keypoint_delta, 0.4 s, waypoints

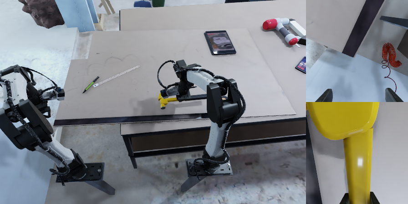R 154 820 552, -3 100 9, -13 -9 99, 23. L -494 728 420, 1 100 -1, 50 -1 -87, 64. Camera 888, 1 84 54, 100 -1 0

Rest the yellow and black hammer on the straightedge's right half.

R521496441501499514503500493 L501500500495500504500500497
